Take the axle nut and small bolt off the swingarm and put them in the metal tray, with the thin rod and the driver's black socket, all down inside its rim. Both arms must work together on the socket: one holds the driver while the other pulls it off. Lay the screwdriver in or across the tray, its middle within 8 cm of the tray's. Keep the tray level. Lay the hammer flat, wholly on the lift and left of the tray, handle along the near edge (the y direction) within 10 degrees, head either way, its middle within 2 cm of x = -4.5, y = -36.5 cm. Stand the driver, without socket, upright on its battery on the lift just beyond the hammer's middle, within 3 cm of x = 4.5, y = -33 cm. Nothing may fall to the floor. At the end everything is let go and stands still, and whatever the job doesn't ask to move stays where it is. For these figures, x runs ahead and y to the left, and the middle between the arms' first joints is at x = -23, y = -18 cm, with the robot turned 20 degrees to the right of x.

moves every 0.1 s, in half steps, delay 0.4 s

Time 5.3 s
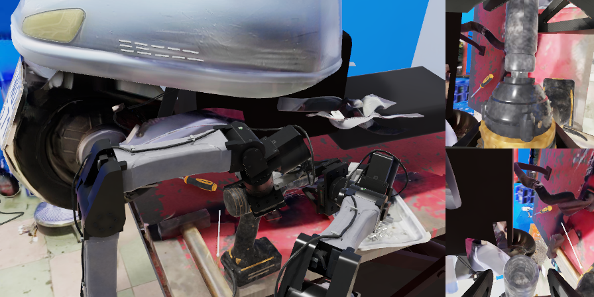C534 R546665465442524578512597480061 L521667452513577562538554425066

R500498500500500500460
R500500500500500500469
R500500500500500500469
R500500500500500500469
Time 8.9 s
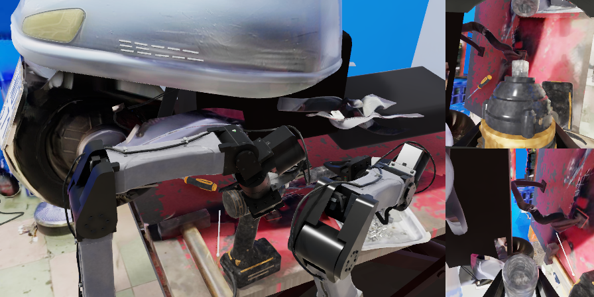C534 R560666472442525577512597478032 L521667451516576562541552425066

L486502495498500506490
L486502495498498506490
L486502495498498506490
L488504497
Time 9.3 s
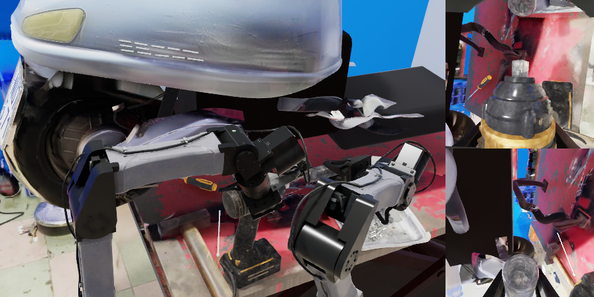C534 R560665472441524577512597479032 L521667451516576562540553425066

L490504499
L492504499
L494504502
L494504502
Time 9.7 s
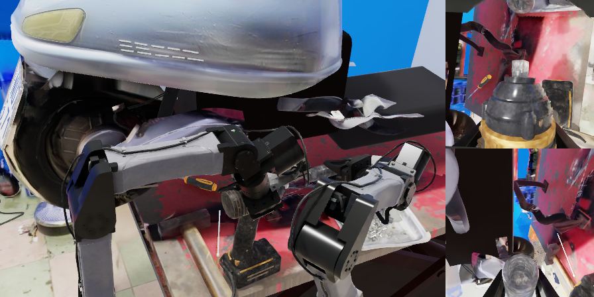C534 R560665472441524577512597480032 L520667450516577562540552425066

L494504502
L494504502
L494504502
L494504502
L494504502
L494504502
L494504502
R510512505494502494490 L496490502500498502490
R521520511491502487490 L498474504502498500490
R549540523482500475490 L502452506504498498490
R572556533470500464490 L509432513506498494490
R598576531461496449490 L521410519511498487490
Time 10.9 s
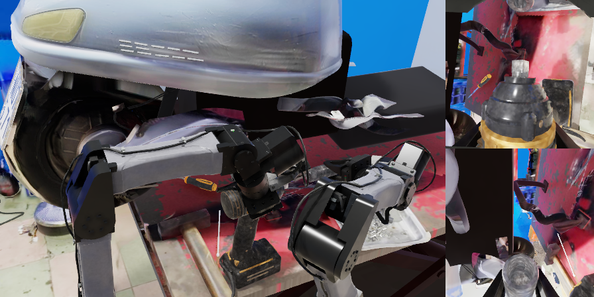C534 R560665472441524577512597479032 L520667450516577562540552425066

R611592521452492441490 L536388530517496479490
R620598510446484438490 L542360535522496471490
R622602500440478438490 L545332539528496466490
R621602488438472442490 L547318543535496458490
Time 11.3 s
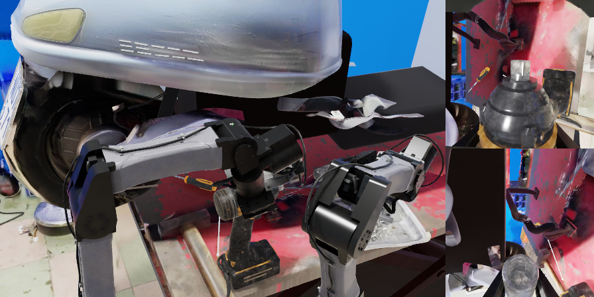C534 R568669477444534576522594474032 L516666447509582557535551421066

R620602478434470443490 L547312551545496453490
R614604472432468445490 L546332559552494449490
R611606465427466449490 L548358563552494449490
R589610460431468457490 L550378565551492451490
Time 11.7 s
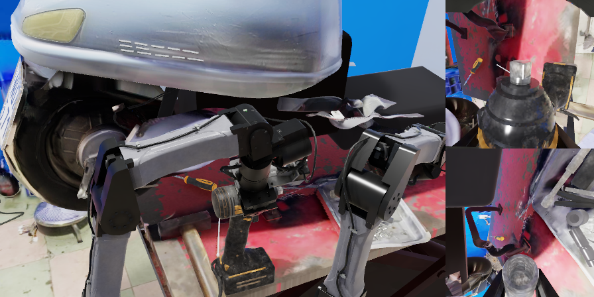C534 R588680486456563564550576459032 L515664445500589546528544415066

R569610455436470466490 L552382566551492453490
R530604448449478479490 L556380568551494451490
R505592452461484489490 L558378568554494449490
R493574459472488494490 L556380568552494449490
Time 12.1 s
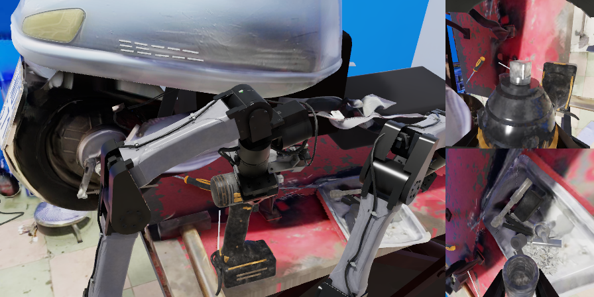C534 R610692490473586542574547452032 L514656443500590544528542414066

R492572467476490498490 L552390566551492453490
R494558474480492499490 L550402561547492457490
R494546476482494499490 L548414557543492459490
R492538473482494499490 L547426551537494462490
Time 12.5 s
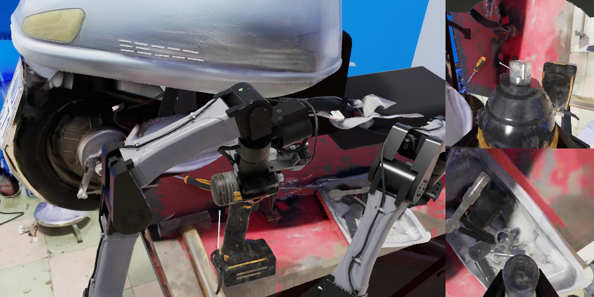C534 R616705487480595526582531451032 L515654444501589545529543414066

R490534473480494501490 L547436545532494464490
R490530473480494501490 L547442539528496464490
R490530471480494501490 L548448535526496464490
R492526475484494501490 L548452529522498465490
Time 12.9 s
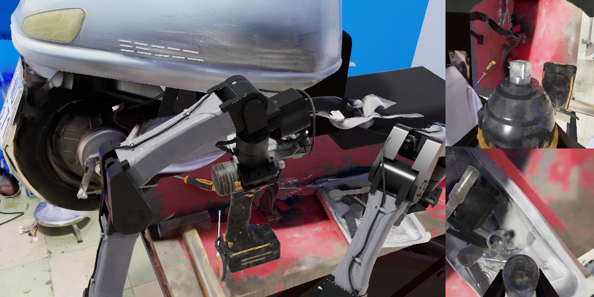C534 R617709487480595525582530452032 L515649446504585552531548418066

R492520477486496501490 L546458525518498467490
R491512481490498503490 L543468523514498471490
R489506485492500503490 L543478519512500477490
R489504489494500504490 L541482517509500479490
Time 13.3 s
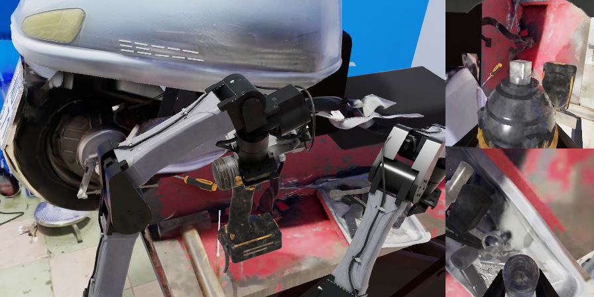C534 R617711487482596522584527452032 L515646449506582557533552421066

R490502493 L539484515509500481490
R494500496 L535486514507500480490
L531488512507500482490
L527490510505500486490
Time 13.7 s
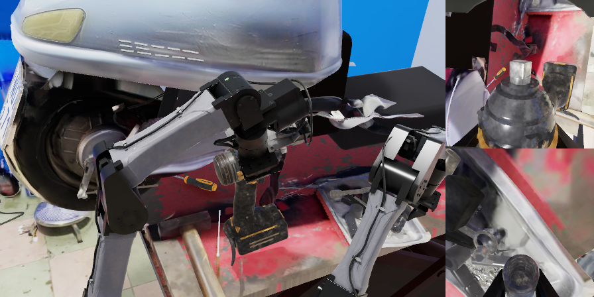C534 R617713485482597518584525452032 L516644450509579560536554424066

L522492507505500488490
L516496505503500492490
L510498503
L506500502
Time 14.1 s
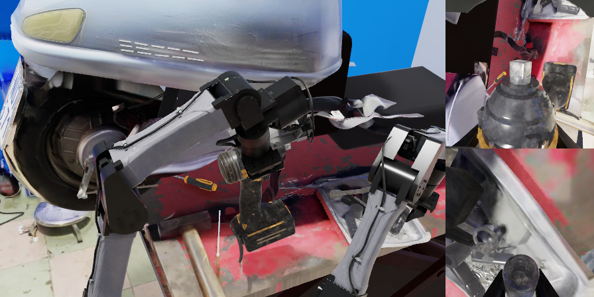C534 R616713484481597516584525452032 L519643451513578562538554425066

L506500502
L506498502
L508494503
L508494503
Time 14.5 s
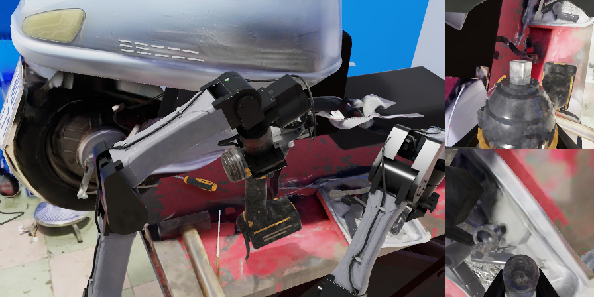C534 R616713484481597516584525452032 L520642451515577563539553425066

L508494503
L508494503
L508494503
L508494503
R502498502502500500514 L492494499502498496490
R502498502502500500511 L478496497502494496490
R502484502504500498510 L446498492500490496490
R502468502506500496500 L417500488500484496490
R494442500513500491500 L393504489500480498490
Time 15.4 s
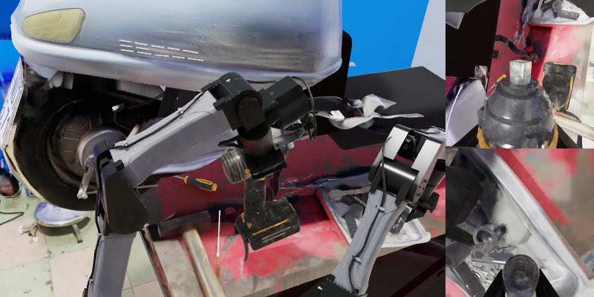C534 R615713484481597516584525452032 L520643451514577562539553425066

R488416499519500487500 L379506488502476498490
R451412491525496484500 L380512490502474500490
R417420488529492480500 L386518492502474502490
R379454486531486482492 L394526493500474502490
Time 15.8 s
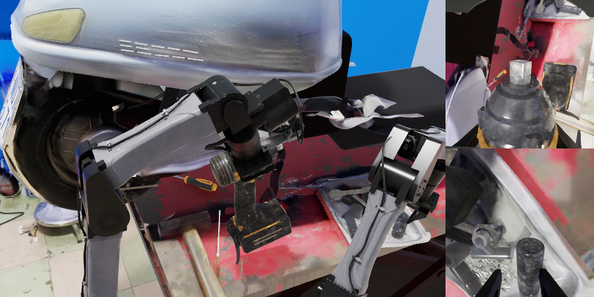C534 R615713484481597516584525452043 L512643449514577563542553426066

R366476495533484480492 L396534493498474506490
R368492499535486480495 L398540493495474508490
R371496505539488481500 L398540493495472510490
R375494510539490481500 L398542493495470510490
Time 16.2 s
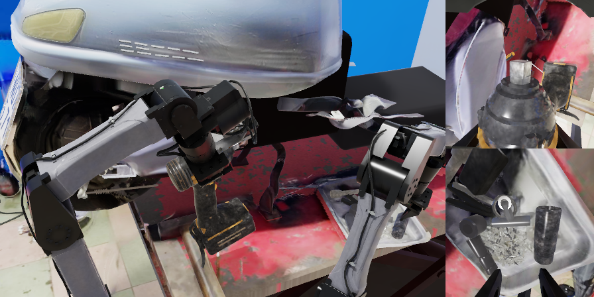C534 R604704477483597519586524455041 L490642446509575565551553432066

R375492514539492481500 L398542495493470512490
R377488518539494481500 L398542497493468512490
R375488518537496482500 L400542501491466513490
R372482521537496482500 L406542504489464513490
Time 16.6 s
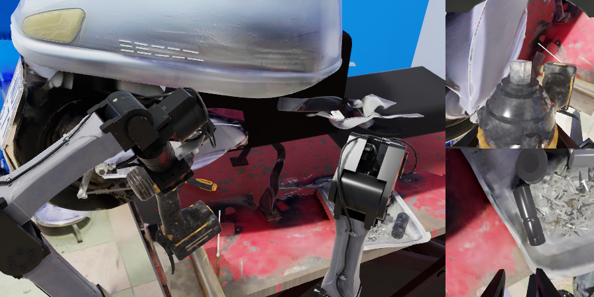C534 R576707468484596524592524468035 L471644442503574567560552439066

R370480525537498484500 L409542510485464513490
R368476529537502486500 L413540514483462511490
R366474531537504488500 L419538519483462507490
R363476535537506490500 L424530525482464503490
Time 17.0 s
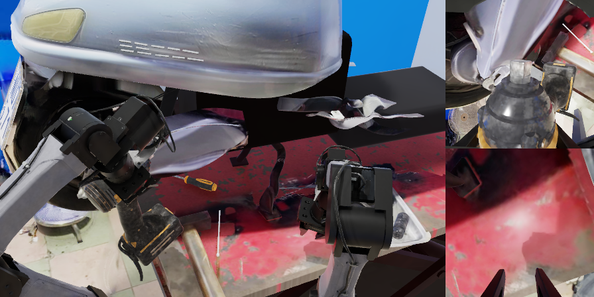C534 R550709463485594531596522483035 L450646439491573568572552454066

R361484541537508492500 L428522533484466499490
R370484551538510495500 L431514549480468497490
R378482562542510497500 L428508563478472495490
R406480564540512501500 L433506578468482494490
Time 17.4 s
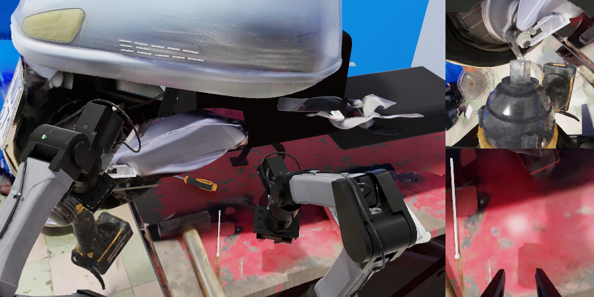C534 R525710459487592536599515498035 L428649433467572560580556478066

R426480561536512504500 L432502586464488494490
R454472555532512506500 L446498585468498492490
R469468550528510508500 L459502571474502492490
R475466544524508508500 L478506557481506491490
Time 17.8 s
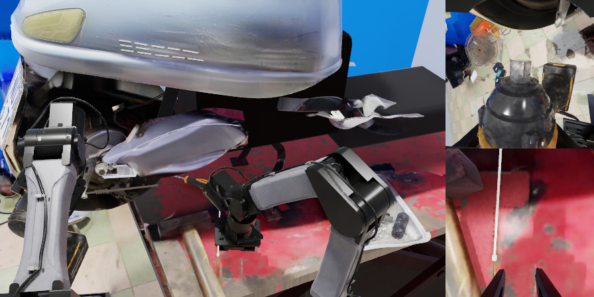C534 R505714458492591540600507504035 L412650427448576539582557497066

R477468543522506507500 L491514545483508491490
R477468541522506507500 L497522538483510489490
R477470539520506507500 L500526536481510489490
R480474533518504507500 L500526536481508489490
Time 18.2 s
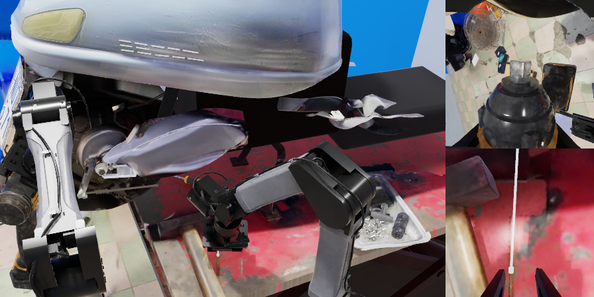C534 R501715460495589545600505502035 L403648433445579525582558498066

R484482523514502505500 L500524536483508489490
R491492511508502503500 L500524534483508489490
R496498504 L502524526487506491490
L503520516489504491490
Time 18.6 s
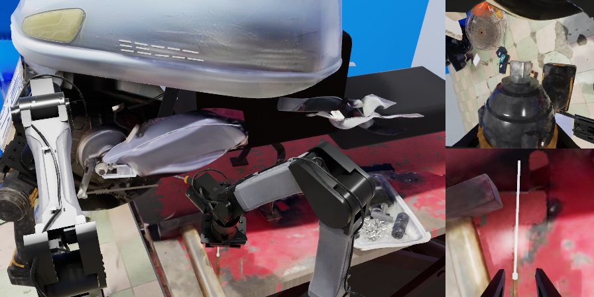C534 R499713463494587550600506501035 L402648434444579525581558498066

L504514506492502495490
L502508500494502498490
L500502496
L500502494
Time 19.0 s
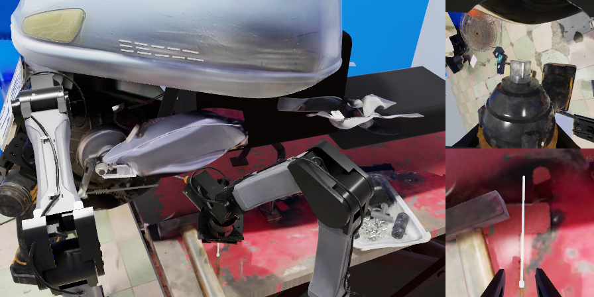C534 R498711465493584554600508500035 L402649438447582523583555493066

L500502494
L500502494
L500502494
L500502494
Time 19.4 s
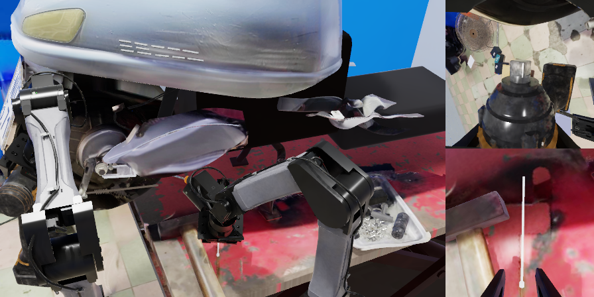C534 R498711465493584554600508500035 L402650439449583522584554491066

L500502494
L500502494
L500502496
L500502496
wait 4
R502512506496500498500
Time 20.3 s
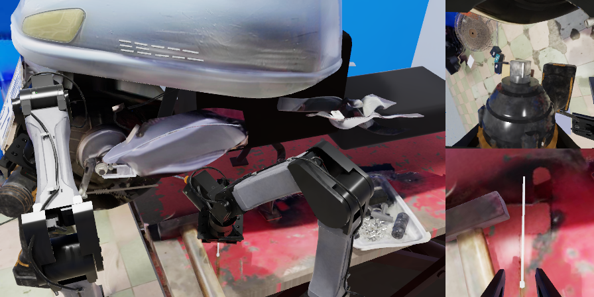C534 R498711465493584554600508500035 L402651438449583521584554491066

R503522512494502496500
R503534520491504491500
R505542522489506489500
R507538522489506489500
R511532515491506491500
R514524505492504493500
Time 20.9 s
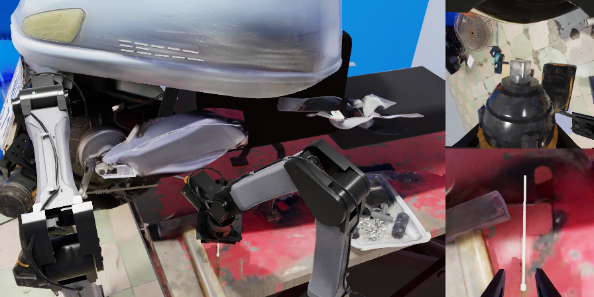C534 R497713466495585553600506500035 L402651438449584521584553491066

R516520501494502496500
R516518499494502496500
R516518499494502496500
R514520499494502496487
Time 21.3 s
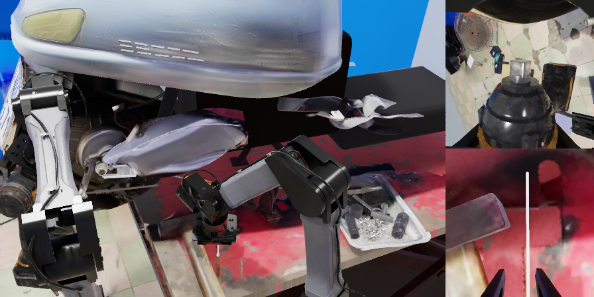C534 R496718469499587550600502498035 L402651438449584521584553491066

R514520499494502496487
R512516501494502496481
R512514501496502498488
R514514499496502498493
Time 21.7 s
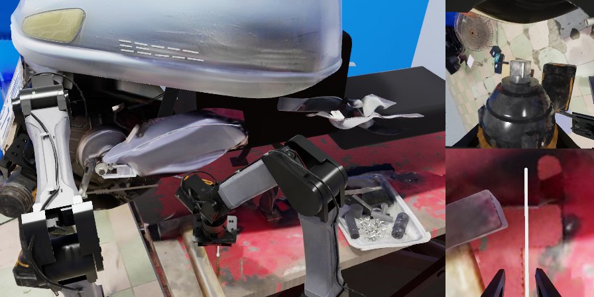C534 R496720469500587549600501497032 L402651438449584521584553491066

R514516499
R514516499496502496500
R514516499494502496500
R514516499494502496500
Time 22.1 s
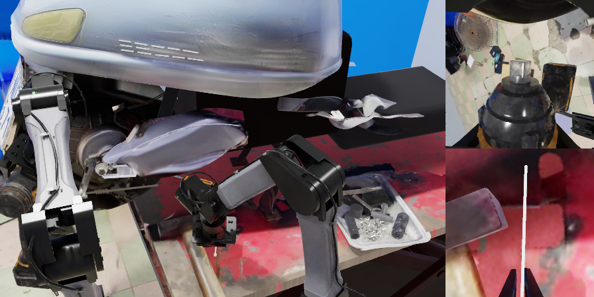C534 R496720470501587549600500497010 L402651438449583521584553491066

R514518499494502496500
R516518497494502496492
R516518497494502496492
R517508491496500498500
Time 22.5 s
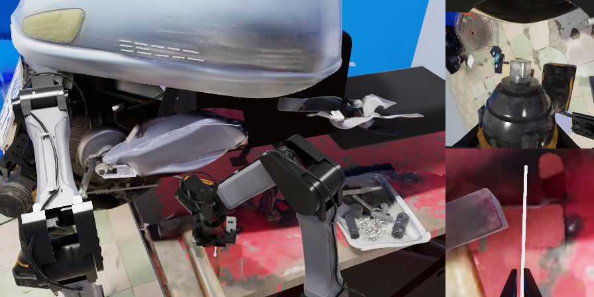C534 R496720470501587549600501497009 L402651438449583521584554491066

R515496485500496500500
R514474475504492506500
R514452469507490511498
R508442468509488513498
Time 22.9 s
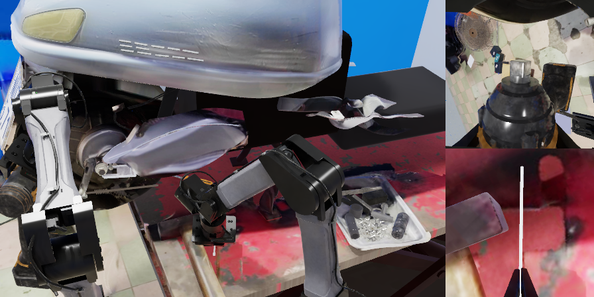C534 R496720470501587549600501497003 L402651438449583521584554491066

R499436480513488515498
R499456484507490509498
R499478484504492504498
R497488486502492502498
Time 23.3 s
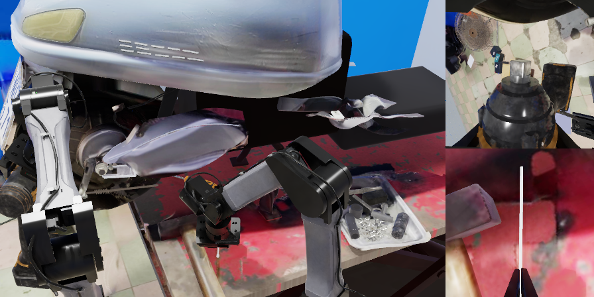C534 R498718468499587550600503498003 L402651438449583521584554491066

R497488486502494502498
R499488486502494502498
R499488486502494502498
R499488488502494502498
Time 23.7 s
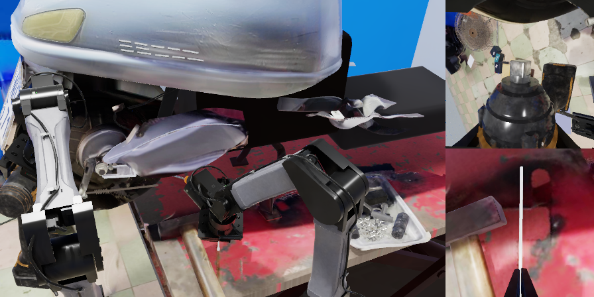C534 R498713468494584553600507499003 L402651438449583521584554491066

R498490494
R500496498
hold
hold
hold
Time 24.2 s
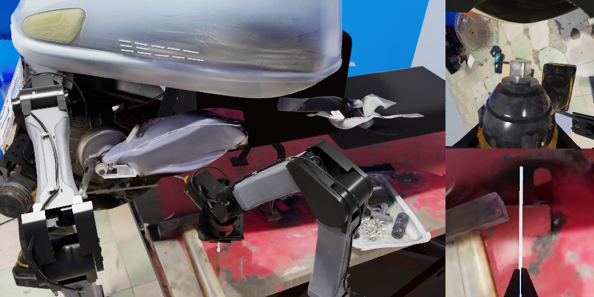C534 R498712466493584554600508502003 L402651438449583521584554491066

hold
hold
R514494499
R526488496
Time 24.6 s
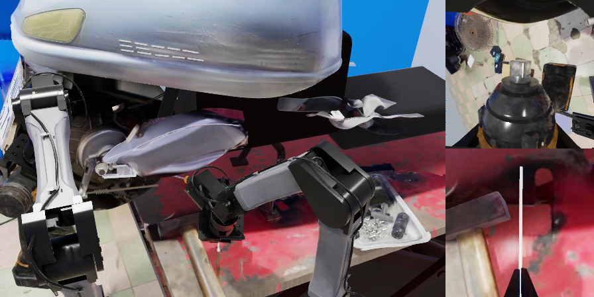C534 R498711466492584554600508503003 L402651438449583521584554491066

R559472492
R585462490500504498498
R621454484500504496498
R640454479499504492498
R656468478495504490498
R658478483491502487498
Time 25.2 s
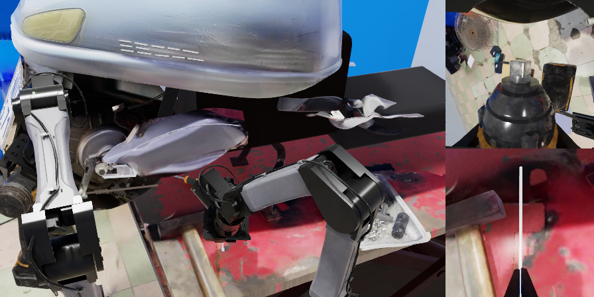C534 R502709465491583555600509503003 L402651438449583521584554491066

R657498493487500487498
R650506502485498489498
R643514516485494491498
R634512527486490493498
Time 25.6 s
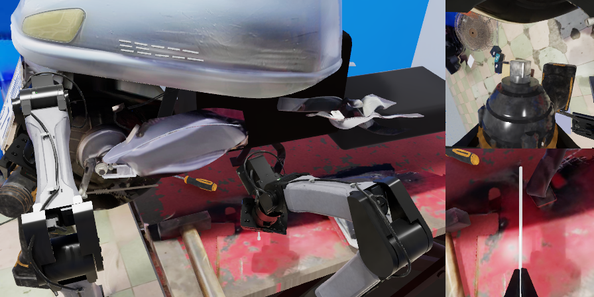C534 R526699464495581559599510495003 L402651438449583521584554491066

R629508543488488495498
R626500563492486497498
R629494577498486498498
R631500585500486498498
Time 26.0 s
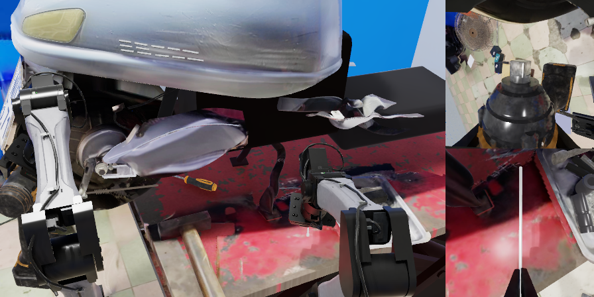C534 R555699465506584554599503484003 L402651438449583521584554491066

R613516580502486498498
R595528573504488498498
R557540554506488498498
R531548542510490499498
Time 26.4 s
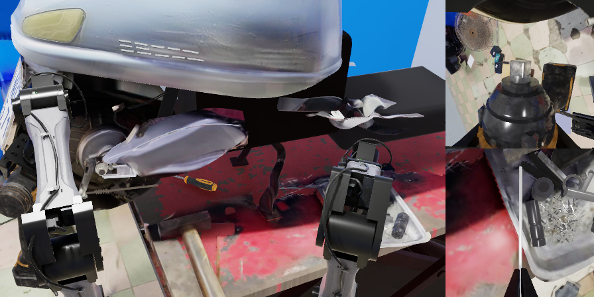C534 R578703470508589544598500481003 L402651438449583521584554491066

R516542535512492499498
R512542529510496501498
R510532523508498503498
R509522519506500502498
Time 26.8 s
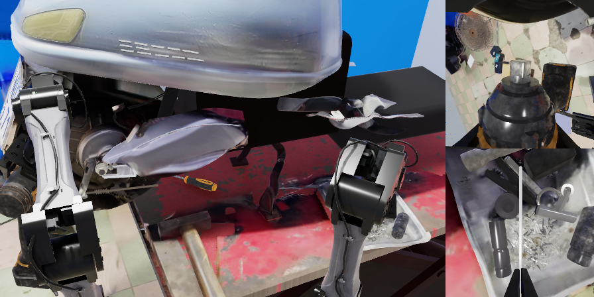C534 R591709476507591541599499484003 L402651438449583521584554491066

R507514515506500502498
R507512515506500504498
R505512512
R505514512
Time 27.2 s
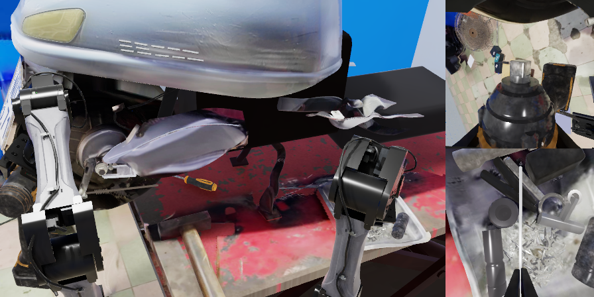C534 R592713478507590543599498487003 L402651438449583521584554491066

R503512508
R501506508
R502500504
hold
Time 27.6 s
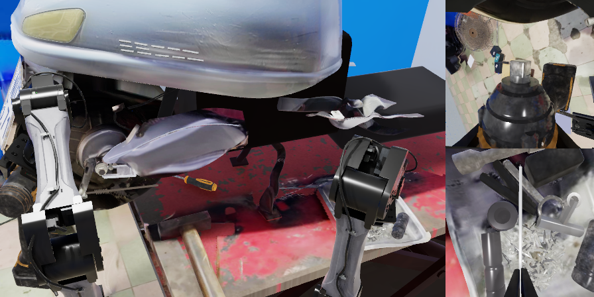C534 R593714479507589545599499487003 L402651438449583521584554491066

hold
hold
hold
R500500500498500500514
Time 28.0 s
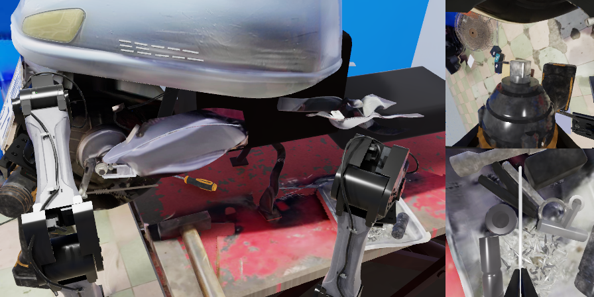C534 R593715480506589546599500487003 L402651438449583521584554491066

R500500500498500498509
R500500500498500498506
hold
hold
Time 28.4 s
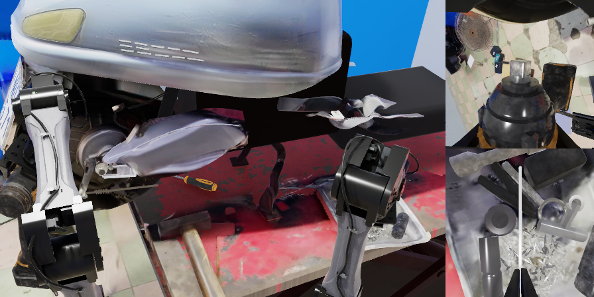C534 R593715480505589546599501487004 L402651438449583521584554491066

hold
hold
R502484498504502496500
R504472498506502494500
